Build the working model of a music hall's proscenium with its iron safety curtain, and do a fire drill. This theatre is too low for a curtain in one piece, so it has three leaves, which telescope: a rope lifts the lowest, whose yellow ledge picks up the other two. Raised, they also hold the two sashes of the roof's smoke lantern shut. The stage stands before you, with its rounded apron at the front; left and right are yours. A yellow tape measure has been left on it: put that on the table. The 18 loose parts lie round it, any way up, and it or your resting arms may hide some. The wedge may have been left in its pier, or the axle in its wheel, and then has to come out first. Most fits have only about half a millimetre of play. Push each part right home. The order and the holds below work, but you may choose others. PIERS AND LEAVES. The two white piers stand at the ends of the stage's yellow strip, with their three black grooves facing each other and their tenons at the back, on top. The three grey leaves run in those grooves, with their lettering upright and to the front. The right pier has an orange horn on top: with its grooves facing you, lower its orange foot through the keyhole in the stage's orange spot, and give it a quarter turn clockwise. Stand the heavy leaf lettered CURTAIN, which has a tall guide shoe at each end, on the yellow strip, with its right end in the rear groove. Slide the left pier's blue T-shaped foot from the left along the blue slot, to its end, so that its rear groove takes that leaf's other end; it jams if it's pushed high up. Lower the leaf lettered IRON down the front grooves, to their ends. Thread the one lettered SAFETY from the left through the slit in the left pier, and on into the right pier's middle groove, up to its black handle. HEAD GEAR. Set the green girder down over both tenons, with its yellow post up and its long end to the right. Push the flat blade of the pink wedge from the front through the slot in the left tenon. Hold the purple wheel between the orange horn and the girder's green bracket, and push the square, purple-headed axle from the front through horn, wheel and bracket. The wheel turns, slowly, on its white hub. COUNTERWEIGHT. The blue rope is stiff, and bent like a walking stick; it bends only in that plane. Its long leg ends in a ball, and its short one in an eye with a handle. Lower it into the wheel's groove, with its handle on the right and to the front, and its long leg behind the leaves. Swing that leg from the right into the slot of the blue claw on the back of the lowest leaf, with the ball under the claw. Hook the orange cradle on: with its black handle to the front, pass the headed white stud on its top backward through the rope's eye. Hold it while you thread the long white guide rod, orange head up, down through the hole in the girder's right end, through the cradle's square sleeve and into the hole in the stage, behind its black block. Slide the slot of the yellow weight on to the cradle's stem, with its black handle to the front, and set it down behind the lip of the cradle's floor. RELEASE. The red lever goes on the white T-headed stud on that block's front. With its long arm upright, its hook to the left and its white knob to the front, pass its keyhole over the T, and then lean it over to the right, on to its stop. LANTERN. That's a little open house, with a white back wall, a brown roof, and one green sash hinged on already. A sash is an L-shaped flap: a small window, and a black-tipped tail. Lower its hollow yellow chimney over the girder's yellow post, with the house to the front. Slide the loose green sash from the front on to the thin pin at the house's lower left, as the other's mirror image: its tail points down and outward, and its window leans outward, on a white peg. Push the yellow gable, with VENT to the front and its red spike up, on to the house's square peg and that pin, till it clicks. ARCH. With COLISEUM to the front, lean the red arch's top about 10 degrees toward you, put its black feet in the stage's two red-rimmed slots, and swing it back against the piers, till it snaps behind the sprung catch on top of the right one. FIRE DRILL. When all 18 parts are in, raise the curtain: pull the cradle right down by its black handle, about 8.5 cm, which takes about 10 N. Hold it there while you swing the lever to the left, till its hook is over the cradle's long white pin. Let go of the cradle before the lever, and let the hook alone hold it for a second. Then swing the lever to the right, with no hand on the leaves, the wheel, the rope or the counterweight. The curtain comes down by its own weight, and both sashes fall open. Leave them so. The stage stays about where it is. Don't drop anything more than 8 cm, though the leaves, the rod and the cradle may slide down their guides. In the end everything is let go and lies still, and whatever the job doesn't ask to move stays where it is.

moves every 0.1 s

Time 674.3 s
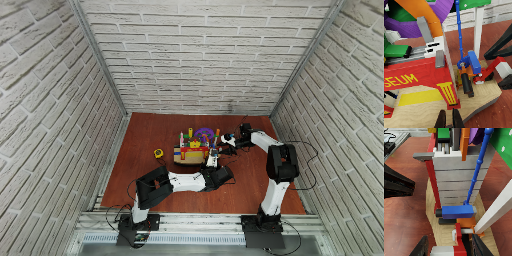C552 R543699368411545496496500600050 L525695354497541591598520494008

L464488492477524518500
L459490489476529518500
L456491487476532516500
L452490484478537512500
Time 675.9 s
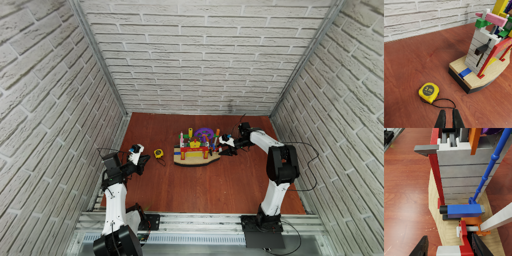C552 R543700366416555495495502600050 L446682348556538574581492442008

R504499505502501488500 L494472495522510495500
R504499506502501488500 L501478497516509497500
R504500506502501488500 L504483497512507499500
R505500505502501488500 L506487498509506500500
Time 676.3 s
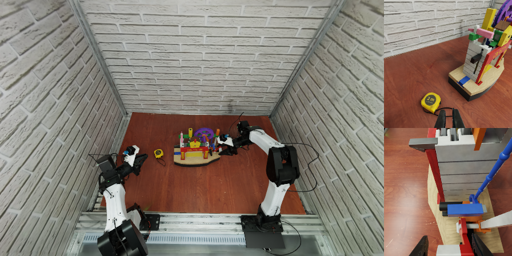C552 R544700366423563495495502600050 L445678347561527575578496438008

R505500505502501488500 L504489498507505500500
R504498506502501491500 L503490499507504500500
R503498506502501494500 L502491499506503500500
R503497506502501497500 L502492499505502501500
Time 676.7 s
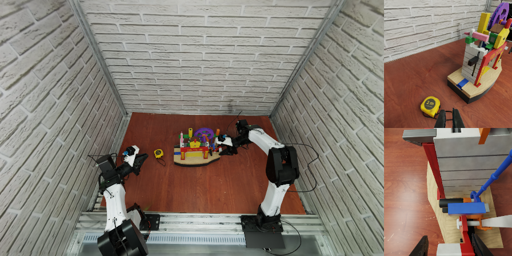C552 R544701366427569494495503600050 L446677347563524574576498436008

R503497506 L501494499503501500500
R502496506 L501496499
R502496506
R502497505
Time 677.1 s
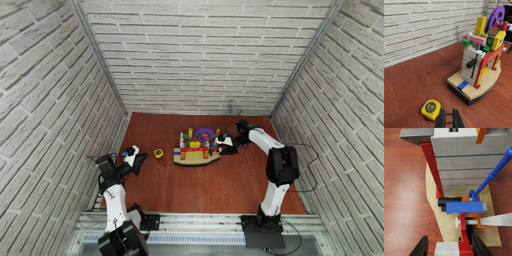C552 R544701366428569495495502600050 L446675347564522574576501435008

R501498504
R501499502
R501499502
hold
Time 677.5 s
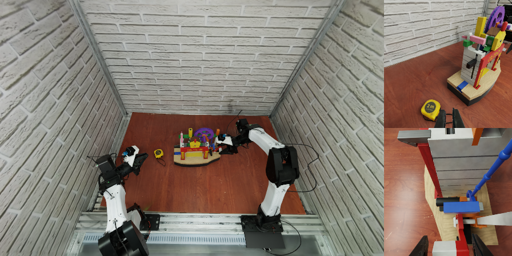C552 R544700367428570496495501600050 L446675347564522574576500435008

hold
hold
hold
R500500500500500500460
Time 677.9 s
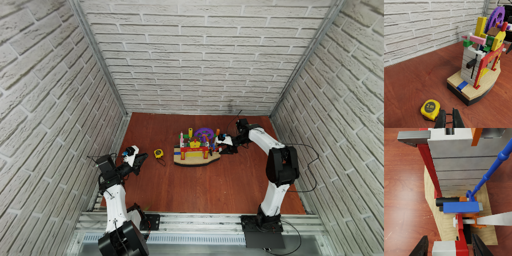C552 R544700367428570496495501600050 L446675347564522574576500435008

R500500500500500500460
R500500500500500500469
R500500500500500500469
R500500500500500500469
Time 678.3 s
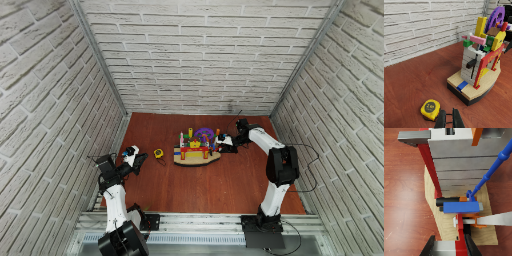C552 R544700367428570496495501600033 L446675347564522574576500435008

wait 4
R502501501500500504490
R504501502500500508490
R504502501500500511490
R505502501500500515490
R505502501499500517490
R505502501499500518490
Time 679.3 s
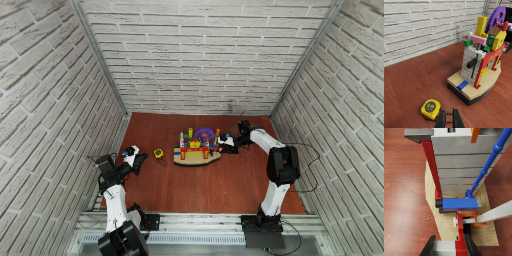C552 R545701367423564496495500600033 L446675347563522574576500435008

R505502501498500519490
R505503501498500519490
R504503501498500520490
R505503500498500520490
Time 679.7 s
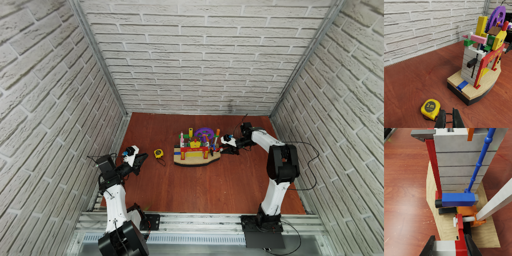C552 R546701367416554495495500600033 L446675347563522574576500435008

R504503500498500521490
R504503500498500521490
R505504500498501521490
R506505500498501521490
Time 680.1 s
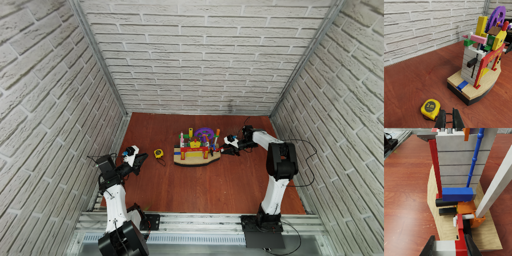C552 R548702367410542494494500600033 L446675347563522574576499435008

R505505500498501517490
R505506500498501514490
R505507500498501510490
R506509500498501509490
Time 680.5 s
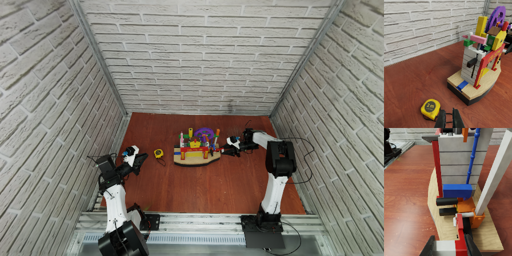C552 R548703367406534494494499600033 L446675347563522574576499435008

R505508500498501507490
R505508500497502506490
R505507501497502504490
R504507501497502504490
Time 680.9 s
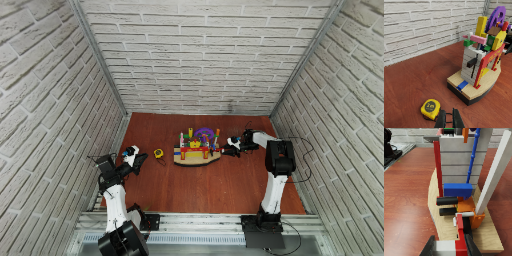C552 R549703367405532494493498600033 L446675347563522574576499435008

R504507501497502504490
R504507501497502504490
R504507500497502503490
R504506500
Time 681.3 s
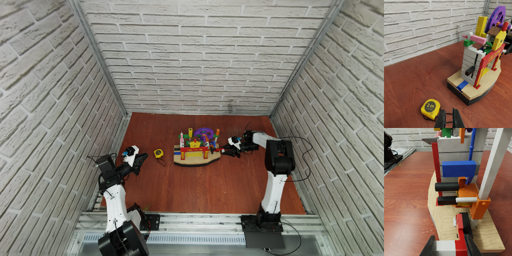C552 R549704367404528495495501600033 L446675347563522574576499435008

R503505500
R503505500
R503505500
R502505500
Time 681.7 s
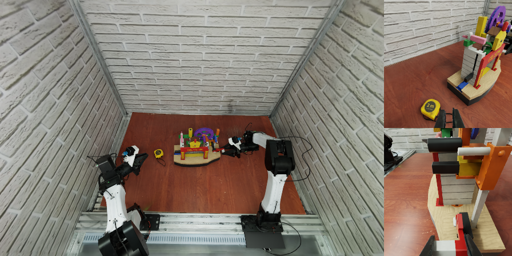C552 R549704367404527495495501600033 L446675347563522574576499435008

R502505500
R502504500
R502504500
R502504500
R502504500
R502504500
R502504500
R502503500
R501503500
R501503500
R501503500
R501502500
R501502500
R501502500
R501502500
R501502500
R501502500
R501502500
R501502500500499499516
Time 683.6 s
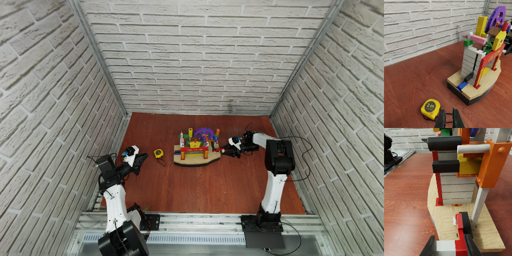C552 R549704367404526495495501600033 L446675347563522574576499435008

R501502500500499499516
R501501500500499499514
R490490498500498505500
R483483497501497508500
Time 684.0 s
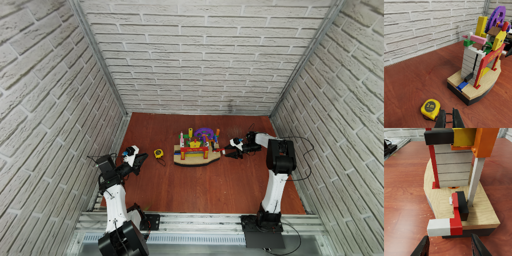C552 R554709368406535497497501600047 L446675347563522574576499435008

R484483496500498508500
R489485497499499508500
R494487499499501507500
R497489500500501505500
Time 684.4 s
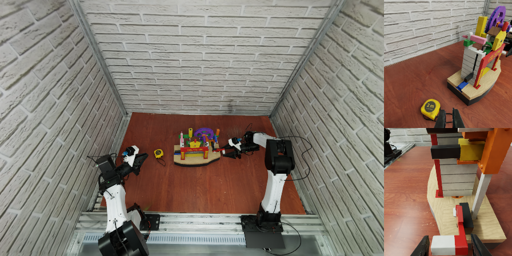C552 R551707368405530495495501600047 L446675347563522574576499435008

R498492501500501504500
R499495500
R500497500
hold
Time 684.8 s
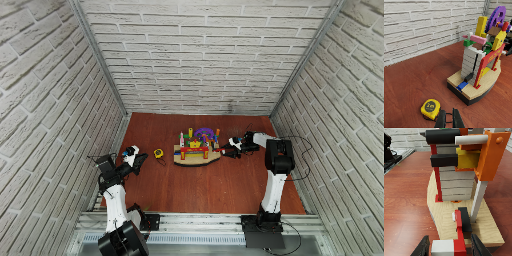C552 R550705368404527495496501600047 L446675347563522574576499435008

hold
hold
R511498493498498493500 L500500500500500500540
R522496485495496487500 L500500500500500500540
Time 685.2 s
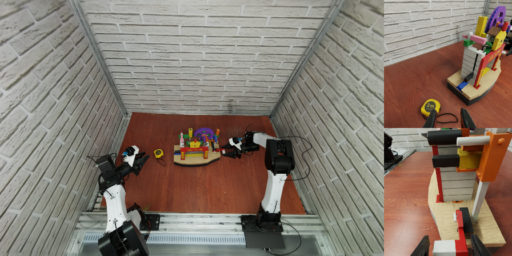C552 R551705367404528494495503600047 L446675347563522574576499435037

R531494493496499483500 L500500500500500500540
R537493503497503482500 L500500500500500500532
R539487509498514483500 L500500500500500500523
R537482512497523484500 L500500500500500500508
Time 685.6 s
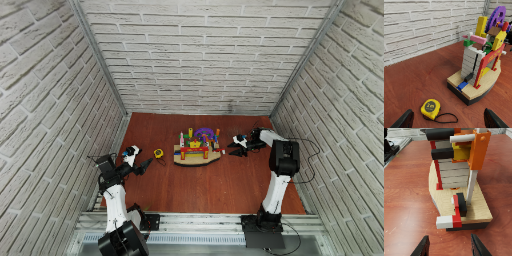C552 R559702368408539497498505600047 L446675347563522574576499435079

R535472504496533489533
R535465501497540493533
R533462493499543500518
R532460491502544504500
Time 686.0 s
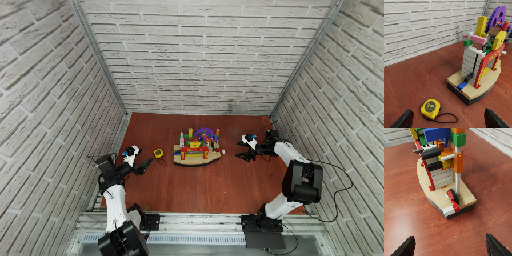C552 R568689361416545529536507593080 L446675347563522574576499435080

R529462487506540508500
R527463485509538511500
R524469486511532511500
R521474486512527510500
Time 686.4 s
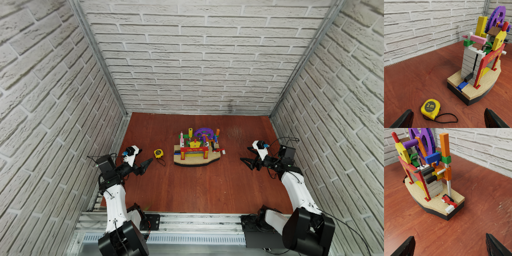C552 R573680351425535556562506578080 L446675347563522574576499435080

R518482490512521506500
R516490491510517504500
R513494496508513501500
R512496500507510500500
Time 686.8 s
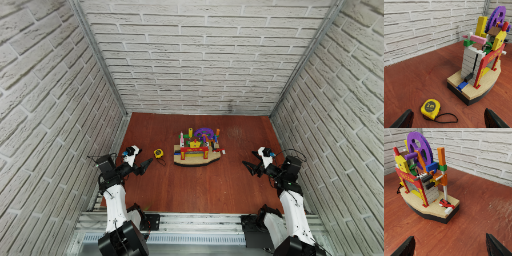C552 R575677344433525570573504568080 L446675347563522574576499435080

R511497505505508499500
R511498507504507499500
R510498508503506498500
R510498508504506498500
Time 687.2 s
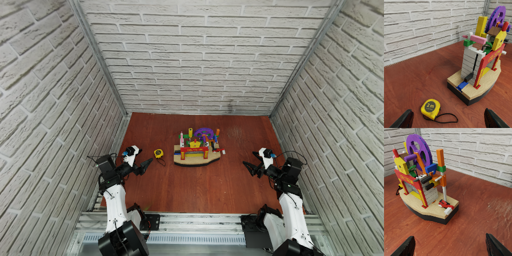C552 R575677343434524571574504567080 L446675347563522574576499435080

R509498508504506498500
R509498508504506497500
R508497507504505497500
R506496505503503498500
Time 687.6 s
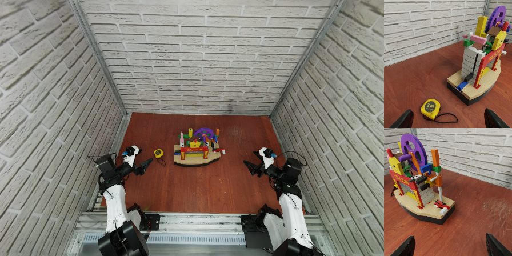C552 R577677345437523574577502564080 L446675347563522574576499435080

R504497503502502499500
R501499501
hold
hold
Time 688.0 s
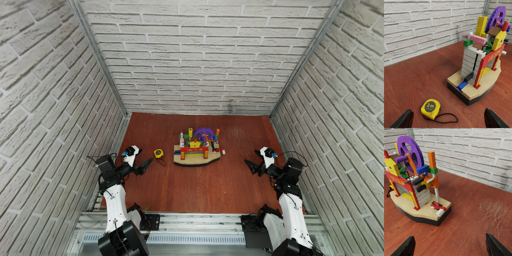C552 R578676345439522576578500563080 L446676347563522574576499435080

hold
hold
hold
hold
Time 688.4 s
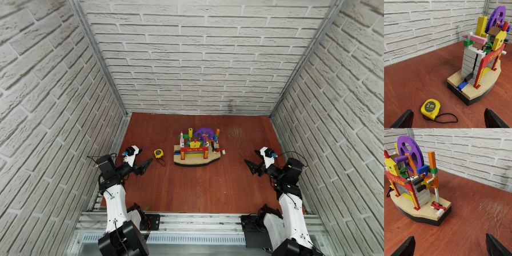C552 R578676345439522576578500563080 L446676347563522574576499435080

hold
hold
hold
hold
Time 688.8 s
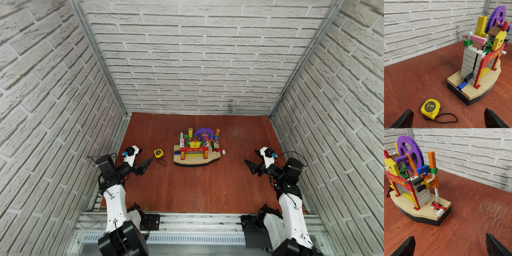C552 R578676345439522576578500563080 L446676347563522574576499435080

hold
hold
hold
hold
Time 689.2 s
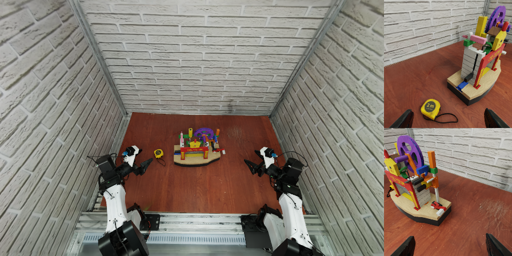C552 R578676345439523576578500563080 L446676347563522574576499435080

done
